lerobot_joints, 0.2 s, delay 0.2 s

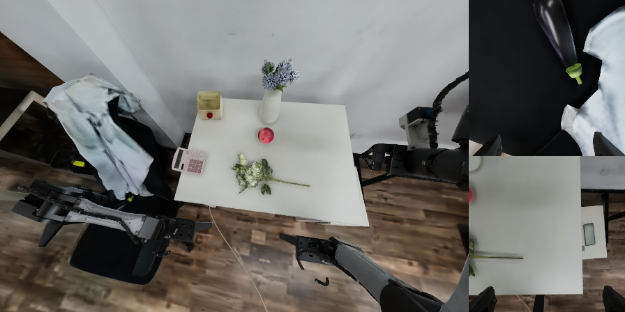R joints -12 76 98 -85 -5 -11, 267 -351 322, 46 -1 -89, 0 -100 0, 93. L joints 80 142 81 -24 -5 -37, 58 724 -130, -6 10 -99, 89 46 -1, 78. Camera 60 -5 741, 37 11 -92, 13 -99 -7
{"right_j1.pos": -12.3, "right_j2.pos": 76.1, "right_j3.pos": 97.9, "right_j4.pos": -85.1, "right_j5.pos": -5.4, "right_j6.pos": -10.8, "right_grip.pos": 99, "left_j1.pos": 80.1, "left_j2.pos": 141.9, "left_j3.pos": 80.6, "left_j4.pos": -24.1, "left_j5.pos": -4.7, "left_j6.pos": -36.9, "left_grip.pos": 84}

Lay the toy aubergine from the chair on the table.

{"right_j1.pos": -12.3, "right_j2.pos": 76.1, "right_j3.pos": 97.9, "right_j4.pos": -85.1, "right_j5.pos": -5.4, "right_j6.pos": -10.8, "right_grip.pos": 100, "left_j1.pos": 84.4, "left_j2.pos": 164.3, "left_j3.pos": 107.0, "left_j4.pos": -23.6, "left_j5.pos": -5.6, "left_j6.pos": -56.0, "left_grip.pos": 84}
